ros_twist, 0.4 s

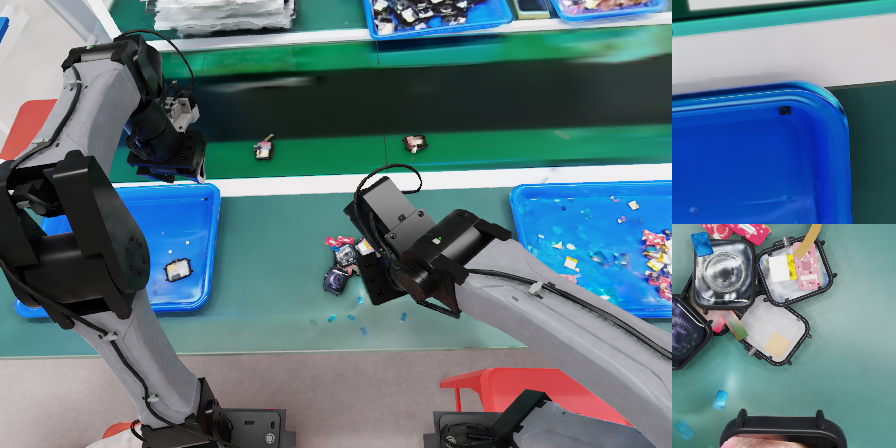R 224 -46 110, 33 12 -94, 38 -93 1, 38. L 395 292 112, 5 1 -100, -7 -100 -1, 51. Camera -3 0 702, 46 5 -89, 2 -100 -5

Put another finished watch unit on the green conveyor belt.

right_twist: {linear: {x: 0.001, y: 0.001, z: 0.002}, angular: {x: 0.00, y: -0.02, z: 0.01}}
right_gripper: {position: 0.032}
left_twist: {linear: {x: 0.000, y: 0.000, z: 0.000}, angular: {x: 0.00, y: 0.00, z: 0.00}}
left_gripper: {position: 0.051}
